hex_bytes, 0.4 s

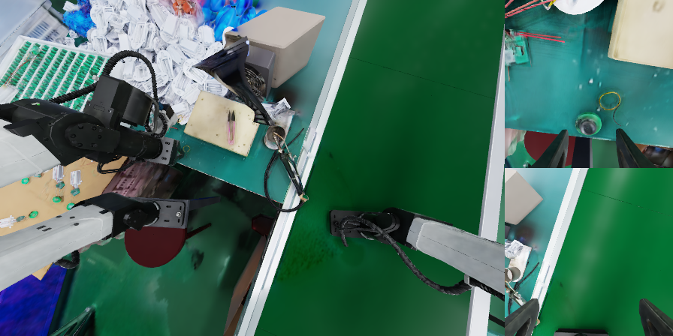R 363 136 184, 0 90 44, 100 3 -5, 94. L -250 411 119, 3 99 14, 98 0 -22, 45. Camera 442, -2 99 17, 100 2 0

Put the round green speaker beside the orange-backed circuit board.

8008008008008008000008057FC84E80080080081A
